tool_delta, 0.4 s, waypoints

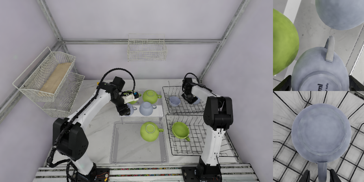R 436 759 541, 43 87 23, 53 -4 -85, 31. L -60 633 390, 35 93 13, 36 -1 -93, 81. Camera 796, 1 76 64, 100 -1 0

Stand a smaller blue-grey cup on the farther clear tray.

R495503509499499498501 L500501500500501501460
